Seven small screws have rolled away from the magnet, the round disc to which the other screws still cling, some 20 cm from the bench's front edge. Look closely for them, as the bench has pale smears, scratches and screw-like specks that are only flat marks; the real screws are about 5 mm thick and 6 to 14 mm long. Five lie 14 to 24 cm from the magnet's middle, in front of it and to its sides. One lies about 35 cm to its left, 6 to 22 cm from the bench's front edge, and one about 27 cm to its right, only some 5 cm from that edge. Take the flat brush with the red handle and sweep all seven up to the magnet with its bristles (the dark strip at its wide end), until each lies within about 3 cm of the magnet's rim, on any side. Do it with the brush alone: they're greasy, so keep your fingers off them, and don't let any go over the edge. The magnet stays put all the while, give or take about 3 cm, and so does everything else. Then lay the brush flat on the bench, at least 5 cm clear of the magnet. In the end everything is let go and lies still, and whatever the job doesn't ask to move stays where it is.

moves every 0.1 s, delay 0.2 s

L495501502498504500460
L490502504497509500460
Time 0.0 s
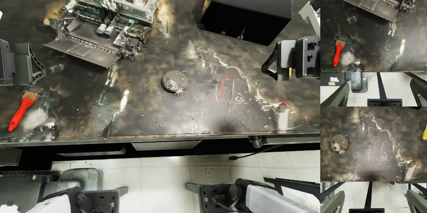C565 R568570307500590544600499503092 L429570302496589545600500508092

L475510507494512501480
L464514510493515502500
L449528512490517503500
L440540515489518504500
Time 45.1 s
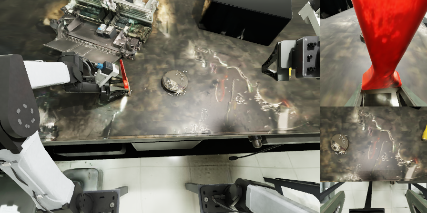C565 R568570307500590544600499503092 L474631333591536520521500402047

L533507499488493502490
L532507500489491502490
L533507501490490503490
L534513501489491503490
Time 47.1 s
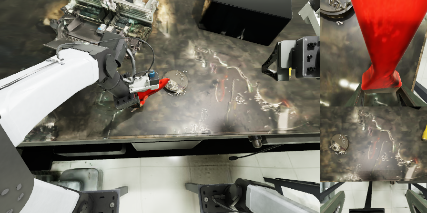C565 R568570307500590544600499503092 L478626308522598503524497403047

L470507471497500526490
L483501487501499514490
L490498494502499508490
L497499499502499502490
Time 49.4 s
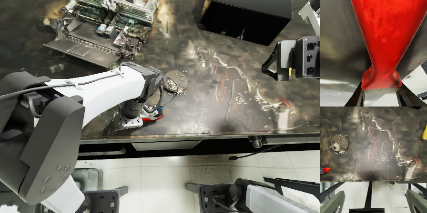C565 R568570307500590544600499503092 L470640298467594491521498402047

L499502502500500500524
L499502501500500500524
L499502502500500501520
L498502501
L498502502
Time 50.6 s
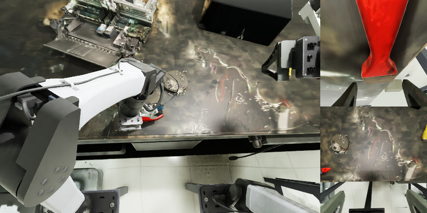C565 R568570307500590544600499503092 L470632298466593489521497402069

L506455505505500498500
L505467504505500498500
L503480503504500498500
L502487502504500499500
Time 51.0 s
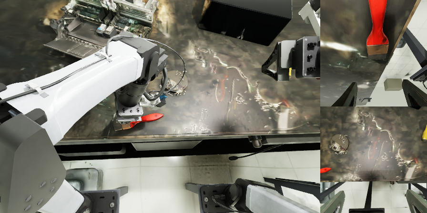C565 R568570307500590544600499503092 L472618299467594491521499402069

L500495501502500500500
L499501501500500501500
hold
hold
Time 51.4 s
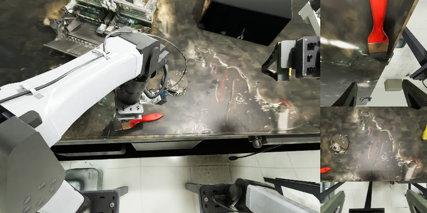C565 R568570307500590544600499503092 L472617300467594492521499402069

hold
hold
hold
hold
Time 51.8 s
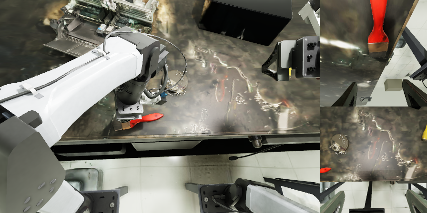C565 R568570307500590544600499503092 L472617300467594492521499402069

hold
hold
hold
hold
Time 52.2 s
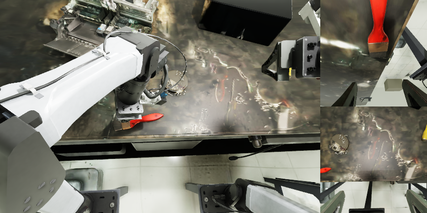C565 R568570307500590544600499503092 L472617300467594492521499402069

hold
hold
hold
hold
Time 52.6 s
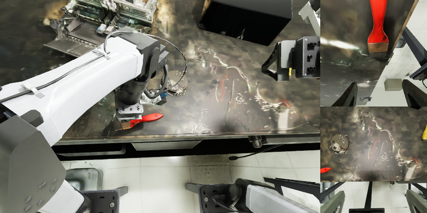C565 R568570307500590544600499503092 L472617300467594492521499402069

done
